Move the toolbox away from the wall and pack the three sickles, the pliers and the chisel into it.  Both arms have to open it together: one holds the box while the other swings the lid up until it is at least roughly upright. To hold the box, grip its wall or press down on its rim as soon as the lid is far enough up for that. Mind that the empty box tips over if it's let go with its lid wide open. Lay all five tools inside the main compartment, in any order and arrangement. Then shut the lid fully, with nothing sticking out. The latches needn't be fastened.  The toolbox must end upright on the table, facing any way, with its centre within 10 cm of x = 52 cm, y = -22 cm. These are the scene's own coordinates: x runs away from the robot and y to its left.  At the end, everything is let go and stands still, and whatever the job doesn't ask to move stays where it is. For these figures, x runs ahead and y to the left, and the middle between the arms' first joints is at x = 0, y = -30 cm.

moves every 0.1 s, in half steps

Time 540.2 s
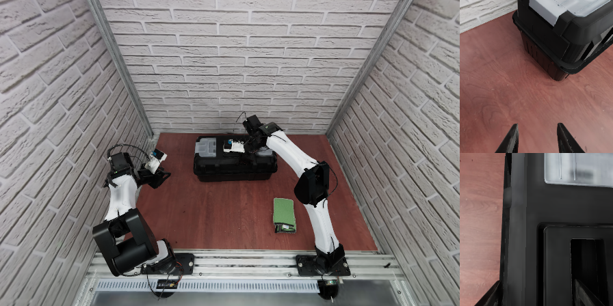C551 R509679383447584507494488599068 L433676362547562563582497442039

R471524493483504514522
R471524493483504514522
R471524493483504514519
R478532478477500508500
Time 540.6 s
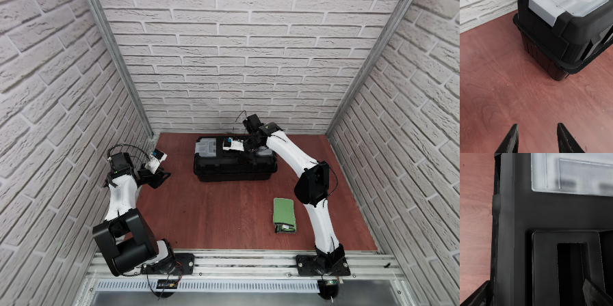C551 R508679386444582511497485599089 L433676362547562563582497442039

R481532472477498506500
R481526472479498506500
R494500477488496505500
R508478481496496502500
R518458484504496500500
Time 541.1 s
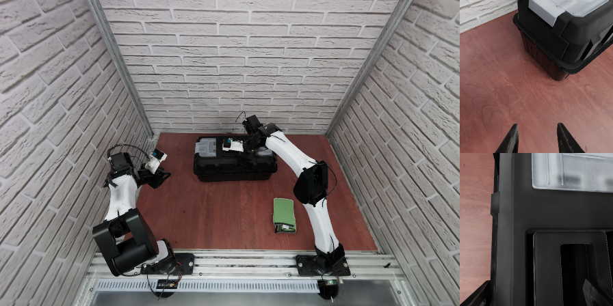C551 R508680386445583510497486599089 L433676362547562563582497442039

R531438487512496497500
R541404484514496499500
R547372483516498502500
R559362464507508509500
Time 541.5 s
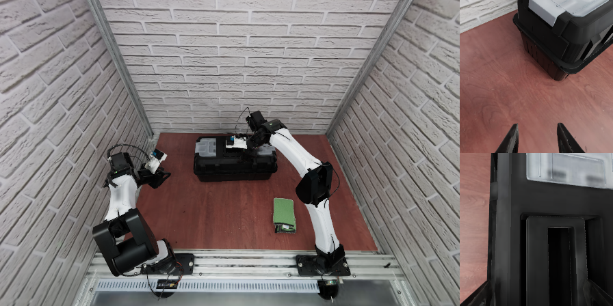C551 R514672388448584518497477597089 L433676362547562563582497442039

R566366437495518513500
R569404406483526514500
R556440402478530516500
R545470411476528517500
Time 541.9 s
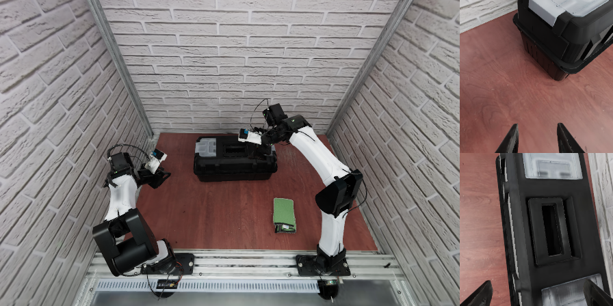C551 R526657379449582525510477597089 L433676362547562563582497442039

R520482444482520516500
R512482457486518518500
R508482459486516518500
R511482453486514518500
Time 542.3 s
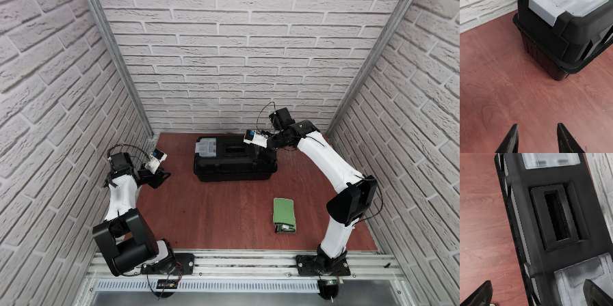C551 R531657376449581528521480596089 L433676362547562563582497442039

R509472455490512517500
R506472457490510515500
R502478460490508515500
R502484460489506513500
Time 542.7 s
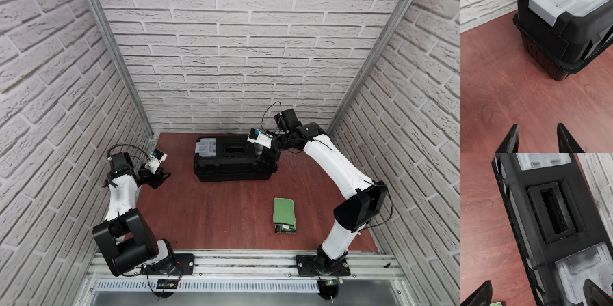C551 R533654374449580531528481594089 L433676362547562563582497442039

R504488457487506513500
R504484459489506513500
R498484464489504513500
R495486466489500511500
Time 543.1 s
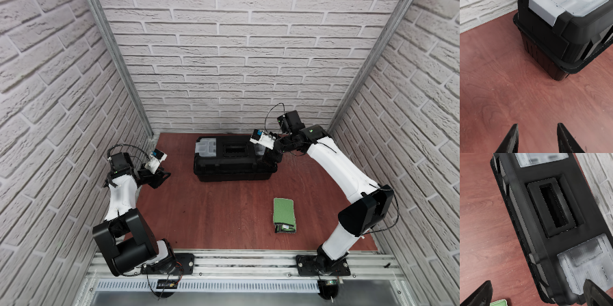C551 R535654372449579533532482593089 L433676362547562563582497442039

R491488469489498511500
R491492471489498511500
R491492471489498511500
R489492469489498511500
